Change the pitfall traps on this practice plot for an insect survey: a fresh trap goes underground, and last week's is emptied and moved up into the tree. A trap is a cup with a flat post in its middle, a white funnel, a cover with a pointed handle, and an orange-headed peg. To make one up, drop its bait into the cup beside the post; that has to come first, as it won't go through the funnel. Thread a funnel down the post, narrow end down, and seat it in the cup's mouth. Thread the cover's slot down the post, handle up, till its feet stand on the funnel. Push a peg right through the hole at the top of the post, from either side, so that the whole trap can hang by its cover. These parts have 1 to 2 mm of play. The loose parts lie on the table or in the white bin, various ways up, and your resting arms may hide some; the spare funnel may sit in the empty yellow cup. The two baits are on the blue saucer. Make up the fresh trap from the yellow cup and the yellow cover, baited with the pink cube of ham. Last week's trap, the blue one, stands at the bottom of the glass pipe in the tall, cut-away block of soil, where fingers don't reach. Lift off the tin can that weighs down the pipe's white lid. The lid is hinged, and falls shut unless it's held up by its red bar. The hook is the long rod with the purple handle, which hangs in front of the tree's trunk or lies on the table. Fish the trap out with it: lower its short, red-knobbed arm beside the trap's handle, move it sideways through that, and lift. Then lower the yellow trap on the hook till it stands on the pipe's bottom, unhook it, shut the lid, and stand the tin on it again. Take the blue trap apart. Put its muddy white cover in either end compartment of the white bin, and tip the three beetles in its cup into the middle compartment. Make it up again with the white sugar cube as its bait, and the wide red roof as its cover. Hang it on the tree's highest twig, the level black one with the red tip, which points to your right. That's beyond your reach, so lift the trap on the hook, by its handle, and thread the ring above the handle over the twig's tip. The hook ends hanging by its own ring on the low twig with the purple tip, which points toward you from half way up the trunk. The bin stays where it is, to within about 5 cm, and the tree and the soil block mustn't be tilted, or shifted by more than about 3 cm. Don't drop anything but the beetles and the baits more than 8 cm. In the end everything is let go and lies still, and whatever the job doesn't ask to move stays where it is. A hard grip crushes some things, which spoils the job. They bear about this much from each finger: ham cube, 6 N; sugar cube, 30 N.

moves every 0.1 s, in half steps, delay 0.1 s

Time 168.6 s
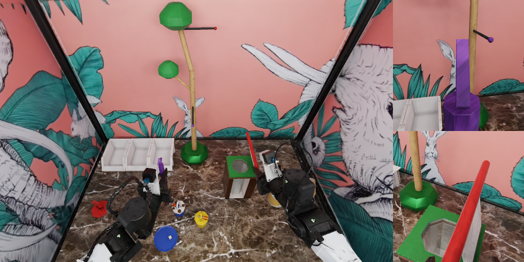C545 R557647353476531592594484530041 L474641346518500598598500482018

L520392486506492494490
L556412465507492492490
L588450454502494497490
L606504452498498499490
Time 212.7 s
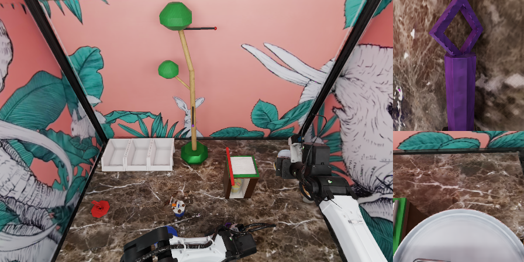C545 R583652361500564577600500500074 L517717316487585551544551426018

R355518540496464500490 L519510462428514461500
R365514543502466501490 L522508462430516461500
R369502545508468502490 L524506458430516461500
R407494542514478503490 L522502457431516459500
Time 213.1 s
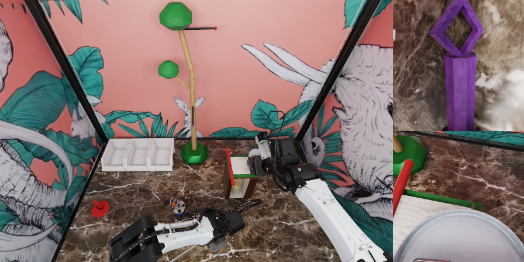C545 R558659367484570569597500523074 L516717317501597524549521415018

R439494534518486505490 L522500457431516459500
R475502520514494503490 L520498456435516461500
R490514510510498503490 L518496460438516460500
R498516503 L514494467442514465500
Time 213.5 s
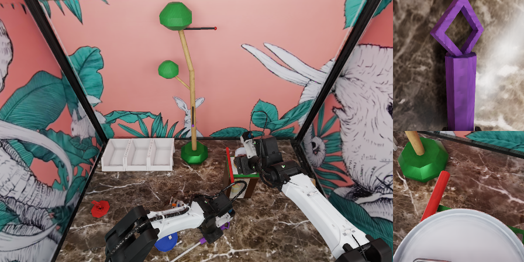C545 R549662370477568569595501530074 L516718316518598496549488414018

R499506502 L510494471445512467500
L510492471448512470500
R501504498 L509490473451512470500
R501504498 L507494479457508475500
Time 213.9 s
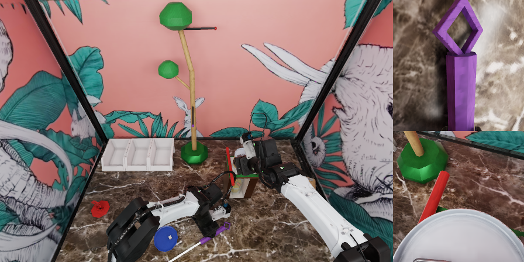C545 R548663371477567570595501531074 L517718316530592474544462419018

R501504498 L505498487462506478500
R502504497 L505498487472506484500
R501504494 L506496485481504489500
R501504494 L506496485489504491500
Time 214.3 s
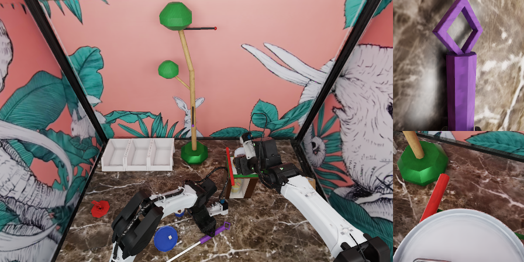C545 R548663372477566571595501531074 L516718317537584460540447426018

R501504494 L502498488492504493500
R501504494 L504498489492504493500
R501504494 L505498487493504496500
R501504494 L505498487493504496500
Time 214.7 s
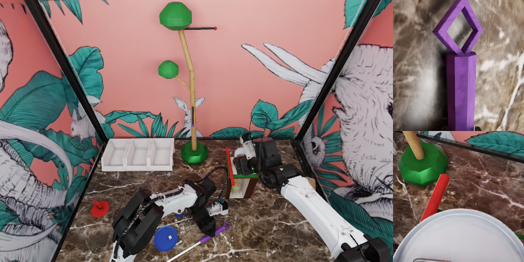C545 R548663372477566572595501531074 L517718316538583459539445426018

R501504494 L502498492
R501504494 L502498497
R501504494
R500504496
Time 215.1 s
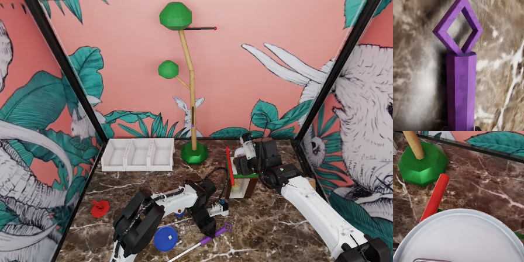C545 R548663371477566572595501531074 L517718315539581456537443427018

R500504496
R500504496
R502504497
R502504497
hold
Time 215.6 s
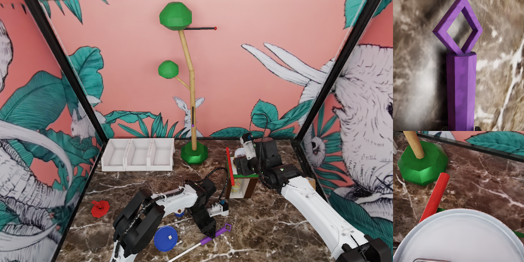C545 R548663371477566572595501531074 L517718315539581456537442427018

hold
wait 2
R500502500498500499518 L501498503500498500514
R500502500498500499518 L501498503500498500511
R500502500498500499516 L503496499501498498506
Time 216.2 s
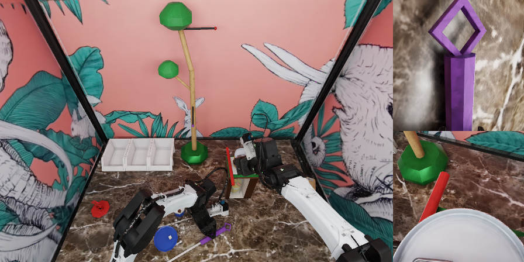C545 R549664370477567570595501531083 L517718315539580456537442428026

R498492508 L499498497
R496488511508500502500 L497488501
R495486513508500502500 L492480502
R504472489502500501500 L488474509517496514500
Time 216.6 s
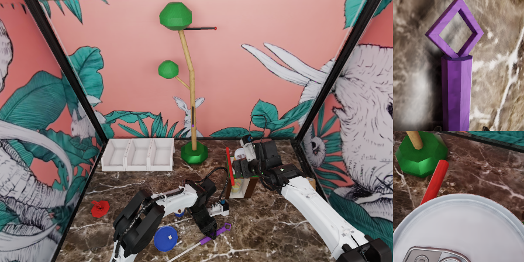C545 R549665369478569569595501531091 L518718315540580455537441428029

R513456461497500498500 L484468516535492524500
R517422441502498501500 L485456519554490535500
R519386430511498504500 L488444516564492537500
R516408399514490508500 L491432504565494528500
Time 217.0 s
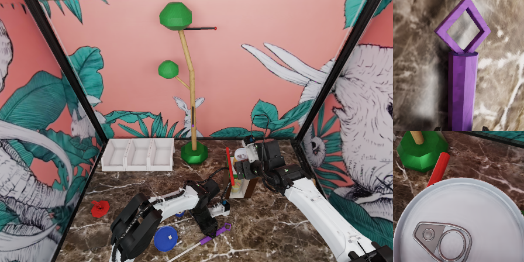C545 R550660365478570568595501531091 L517716316531590468542457420029

R513450372510482510500 L490428497560498520500
R505510349506474510500 L453418517551520492500
R498546345503468511500 L419406541545544466500
R467560368514452515500 L383404553536556445500
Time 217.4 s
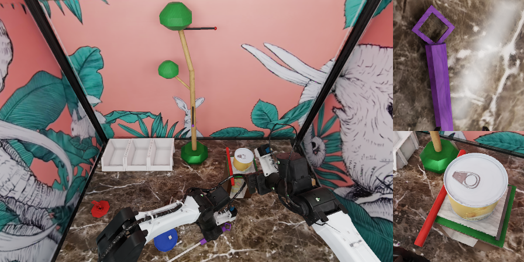C545 R553651344469562572593503537091 L515706313525596489537480409029

R438556391528436523500 L377400554533564429500
R409556430543424529500 L381408531529566425500
R389550460555420533500 L385414508526570425500
R385548483556422534500 L382428518530568432500
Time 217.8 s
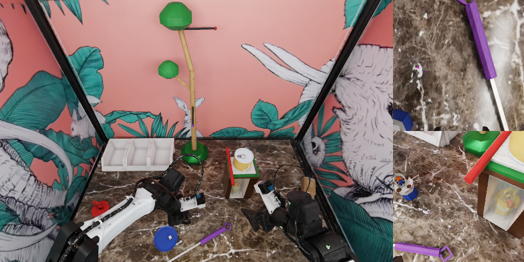C545 R547667325444552565579508561091 L491693325549587494514485402029

R385550492557426533500 L377436531535564435500
R379540507556434532500 L412484554525552443500
R372534519554438531500 L449530570516542452500
R365522536544448527500 L491560557506534465500
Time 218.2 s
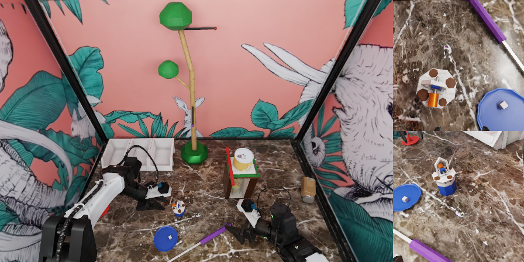C545 R531688323420539545552510585091 L469690337569572491491496400029

R359520549535456524500 L509558544503524474500
R356496563534464521500 L511520525508514482500
R356466584535472524500 L511490513508506486500
R376454581533480523500 L511478501507502488500
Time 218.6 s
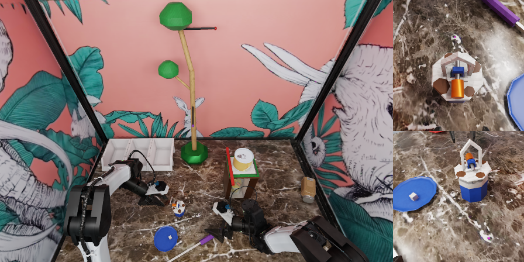C545 R510702329410534527532510594091 L468702344574565481479497402029

R397470564524484518500 L509478500503500490500
R441486531513490510500 L507480499502500492500
R471492511508494507500 L507480499502500492500
R490494501504496505500 L506482497501500494500
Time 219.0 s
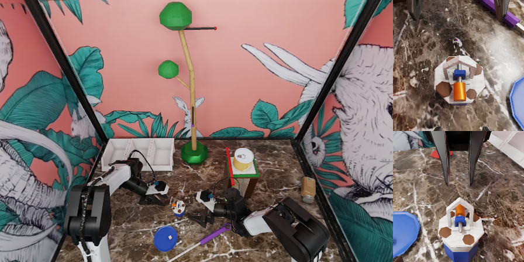C545 R495699338406524523524501597091 L469701345575563482477499403029

R493494501 L505486496
R496498500 L502488497
R496500500 L500490496
R496500500 L499492497
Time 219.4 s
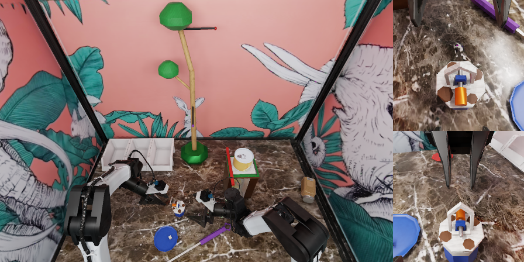C545 R494698338405523523524500597091 L469700344577561482478499403029

R496500502 L500492500
R496496502 L500494500
R496496502
hold
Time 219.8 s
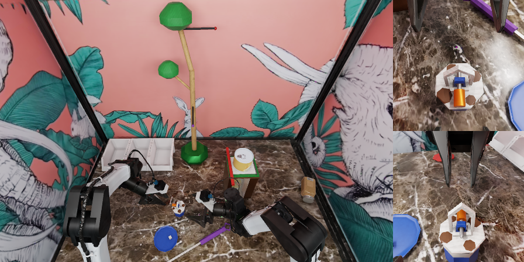C545 R494698338405522522523500597091 L469699344577561482478500403029

hold
hold
hold
R482506504498498499467 L513512501502498501500
R466510508498496499467 L528524500503496499500
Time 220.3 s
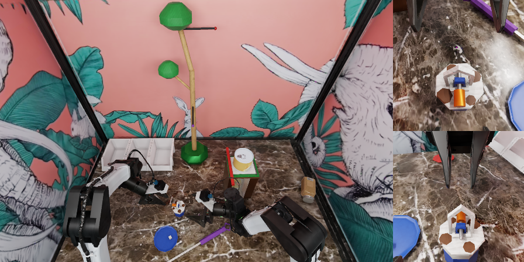C545 R494698339405521522522499597083 L469699344577561482478500403029

R455514511498494499484 L536532497
R457516510498496496500 L540536495
R477516508 L527526501
R483516506496502495500 L522522501
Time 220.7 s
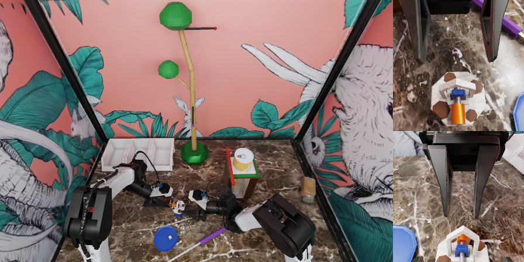C545 R486698340404520518518498598059 L474702343577562483477501403029

R487518506496502495500 L522522498498496499500
R489520507494504494500 L521520496
R489518507494504494500 L515516497
R489516507496504495500 L508514498
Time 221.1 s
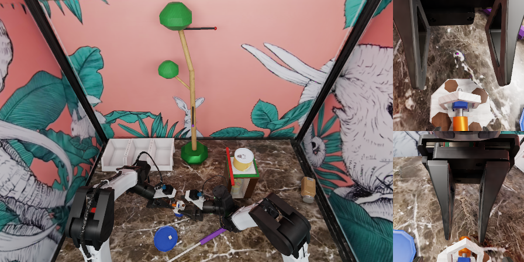C545 R483699340403520517517498599059 L476704343577562484478502402029

R489516507496504495500 L504512498
R487518506496504495500 L505512496
R488516505496504495500 L505510496
R487516506496504495500 L505510496
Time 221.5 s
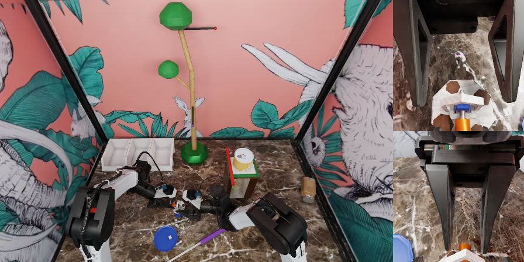C545 R481699341403520517517498599059 L477704343577562484478502402029

R494514506496504495500 L504508498
R499514506496504495500 L503506499
R504514505494504494500 L503504499
R504514505494504494500 L501504498
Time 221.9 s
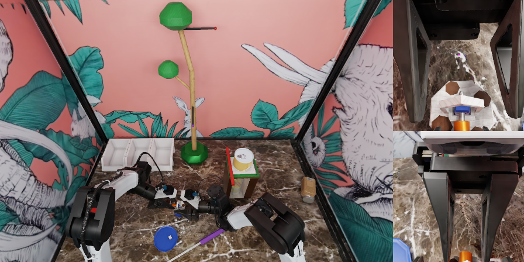C545 R479700341403520516516498599059 L477705343577562484479501402029

R504514505494504494500
R504514505496504495500
R504510505
R502508504
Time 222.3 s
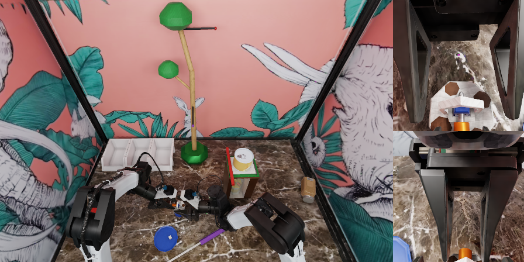C545 R479701341404521517517499599059 L477705343577561484479501402029

R502506501
R502502501
hold
hold
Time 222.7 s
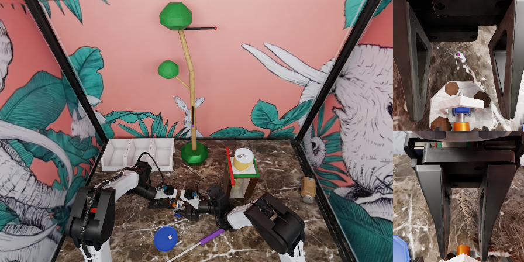C545 R479701341404522518518500598059 L477705343577561484479501402029

hold
R500500500500500500460 L500502500500500500472
R500500500500500500460 L500502500500500500472
R500500500500500500461 L500502500500500500490
R500500500500500500472 L500502500499500502490
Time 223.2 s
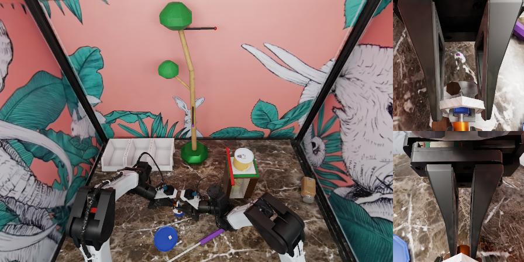C545 R479701341404522518518500598029 L477705343577561484479501402011

R500500500500500500472 L500502500499500502490
R500500500500500500472
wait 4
L488502500
L479502500
L471500502
L464500503
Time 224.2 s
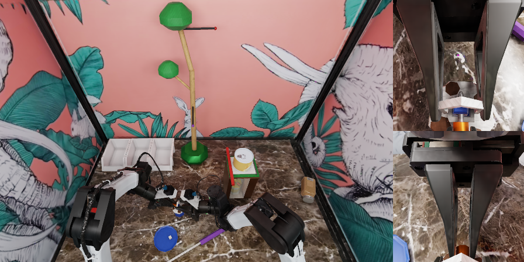C545 R479701341404522518518500598029 L477705342577561484479501402011

L460498505
L459498504
L457480508
L452464512
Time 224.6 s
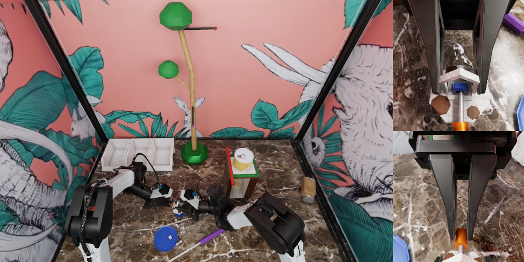C545 R479701341404522518518500598029 L473705343578561484480499402011

L463468509
L475482500
L485498489
L489500491
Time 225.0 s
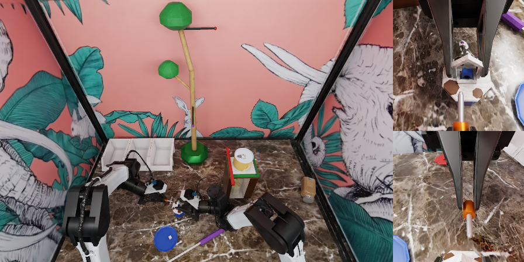C545 R479701341404522518518500598029 L468700346578561486481501402011

L491502495
L492502498
L493502501
L495500502
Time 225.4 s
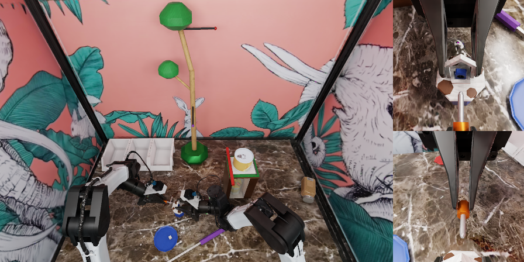C545 R479701341404522518518500598029 L467700344577561483479500402011

L495500502
hold
hold
hold
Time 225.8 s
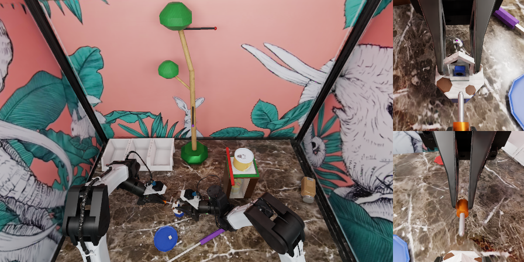C545 R479701341404522518518500598029 L467701344577562483478500402011

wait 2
R500500500500500500532
R500500500500500500532
R500500500500500500527
hold
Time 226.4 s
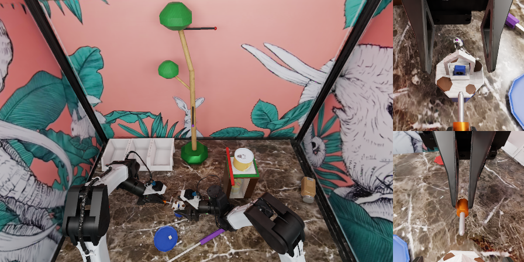C545 R479701341404522518518500598059 L467701344577562483479500402011

L492478477492496509490
L485456453485492519490
R530494501500514500500 L475422431483486530490
R559488501499526497500 L468392415485482538490
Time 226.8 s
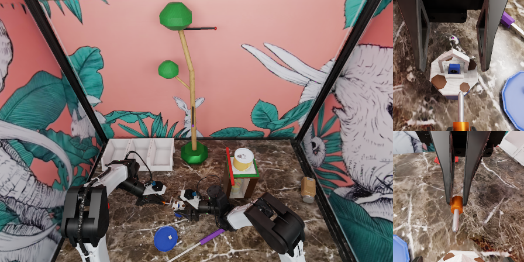C545 R480702341404523518519500598060 L465698342574565482480496402011

R612498474485534473500 L481386425481454542490
R644488453475534456500 L495396435475426543490
R661460447473534450500 L520428486488406533490
R665462440472534445500 L540454534506396522490
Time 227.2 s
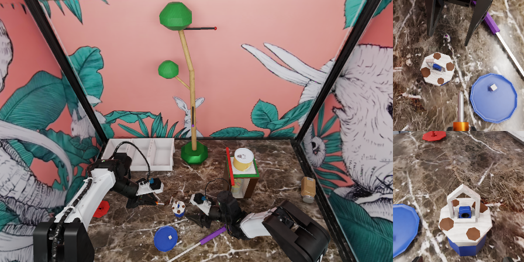C545 R492704337411536527531505595060 L462681334565576493497493400011

R670482427466532442500 L544484569514390515490
R676502416460530436500 L542498588519382511490
R676504413459530438500 L540500596526380508490
R669492417460528441500 L538494602533378507490
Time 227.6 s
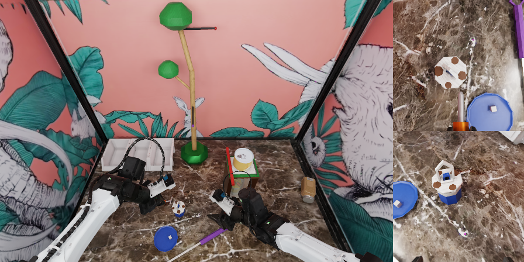C545 R519688329428557540551504586060 L471678334548585521545496411011

R638464440475526456500 L545490606539380499490
R611448459486522469500 L552488610544382495490
R571472469489512480500 L570512611542390487490
R540496474492504486500 L584526612542398483490
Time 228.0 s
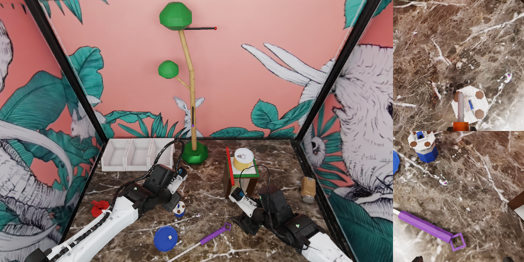C545 R538680324446572544564501577060 L482683343524585547580510441011

R519508479493500492500 L596528619547412474490
R511504485496498495500 L605524624552422465490
R506498490 L599532621553436459490
R504496493 L594540613552444456490
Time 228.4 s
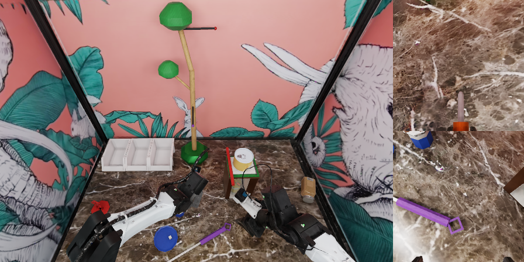C545 R541681322451576541565501576060 L494696353506581559594515471011

R504492498 L586546599546456459490
R503490499 L588544589541466464490
R500492500 L569526569536474470490
R497494501 L549512551530482476490
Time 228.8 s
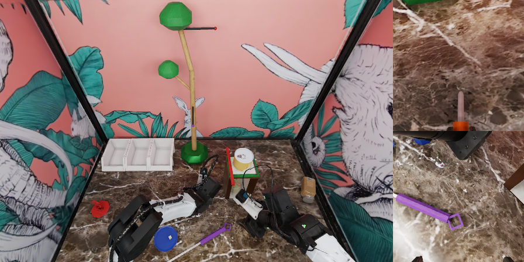C545 R542681321451577541565501576060 L506713365500573568599508491011

R497494501 L528500532526486483490
R497496501 L518496524522488485490
R497496501 L514496520518490489490
R497498501 L511494513514492492490
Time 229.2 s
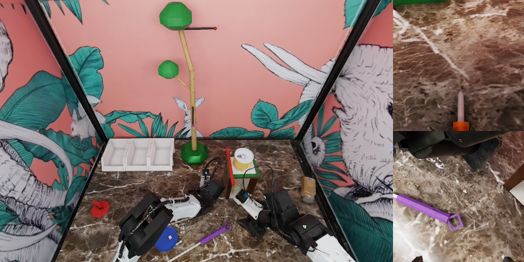C545 R542680321451577541565500576060 L510719370500568573600503497011

L511494509511494493490
L509494508510496494490
L510494506510496494490
L510494506510496494490
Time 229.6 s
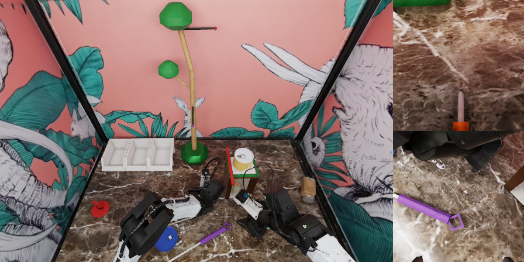C545 R542680321451577541564501577060 L511719371500567574600502498011

L509494505510496494490
L507494504507496495490
L502494504505498496490
L498496503
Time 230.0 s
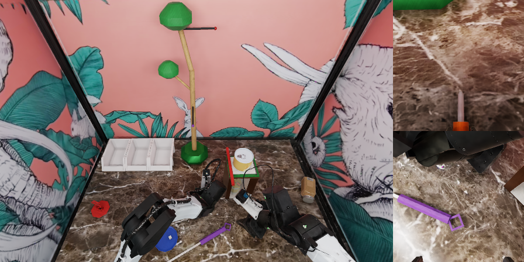C545 R542680321451577541564501577060 L512719371501565576600500499011

L496496502
L496498500
L494498499
L496498500
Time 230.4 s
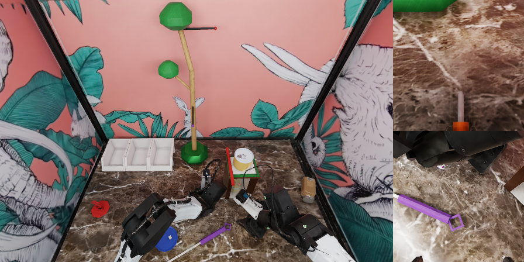C545 R542680321451577541564501577060 L512719371501564577600499499011

L497496501
L499496502
L499496502
L500496500
L500496500500500500518
L500496500500500500518
L500496500500500500515
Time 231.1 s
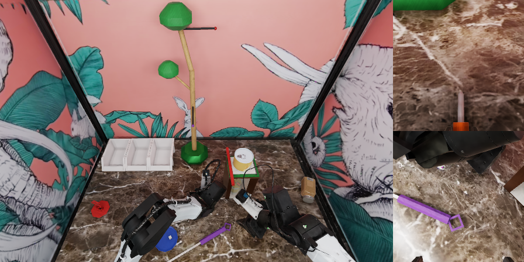C545 R542680321450577541564500577060 L512719371501564577600499499020

L500496500
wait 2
L494474487498500503500
L490454473496498507500
L474416453494498506500
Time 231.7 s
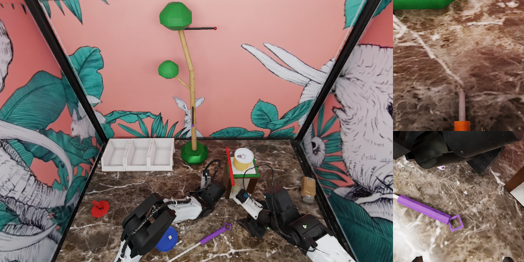C545 R542680321450576541564500577060 L512719371501564577600500499028

L467384437497500505500
L451372424497504501500
L441374418497506501500
L421410404491518504500
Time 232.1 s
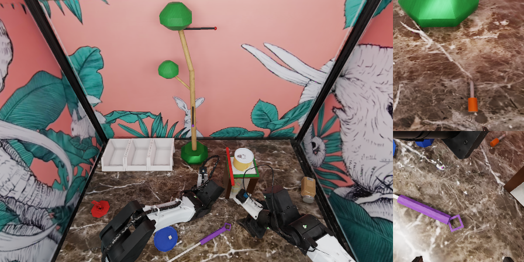C545 R542680321450576541564500577060 L508703364501565576600500499028

L412438395484528507500
L404466390484532507500
L404472397486534504500
L417504416489526503500
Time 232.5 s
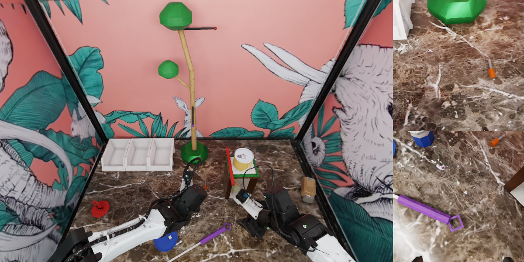C545 R542680321450576541564500577060 L494687348507565575600499491028

L433532432491520504500
L469542457490516506500
L494532478491514504500
L509508496496510500500
